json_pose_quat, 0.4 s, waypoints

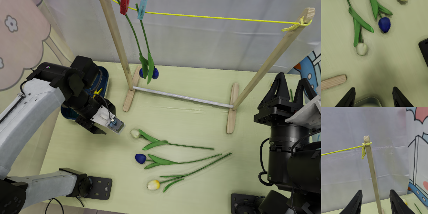R 258 -216 386, 99 -14 5, -13 -98 -13, 44. L 202 220 136, -16 -29 -94, -90 43 2, 56. Camera 54 5 718, 36 8 -93, 11 -99 -4
{"right": {"position": [0.258, -0.216, 0.386], "rotation": [0.005, 0.683, -0.093, 0.724], "gripper": 0.044}, "left": {"position": [0.202, 0.220, 0.136], "rotation": [0.148, 0.525, -0.834, 0.084], "gripper": 0.056}}

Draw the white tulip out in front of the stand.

{"right": {"position": [0.261, -0.213, 0.360], "rotation": [0.062, 0.713, -0.043, 0.697]}, "left": {"position": [0.202, 0.220, 0.135]}}
